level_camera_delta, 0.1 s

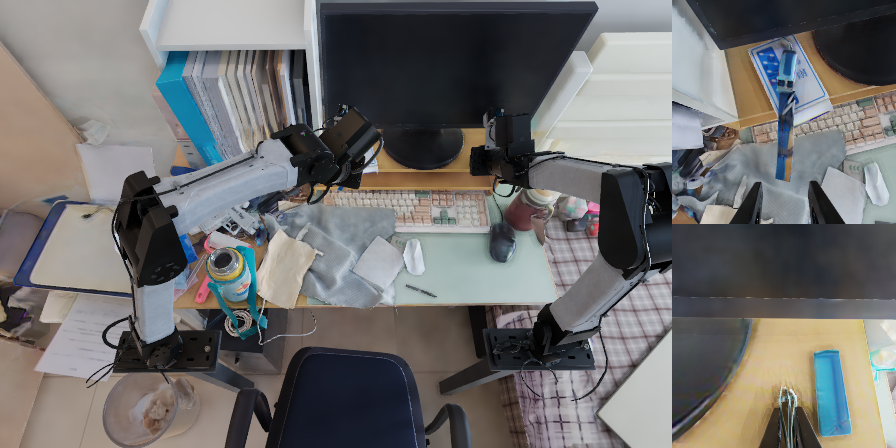R 351 756 599, 1 72 69, 100 -2 1, 11. L 8 649 490, 15 79 59, 97 0 -25, 33. Camera 895, -1 88 48, 100 1 0

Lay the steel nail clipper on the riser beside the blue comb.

R498498512505500503496 L500500500500500500501
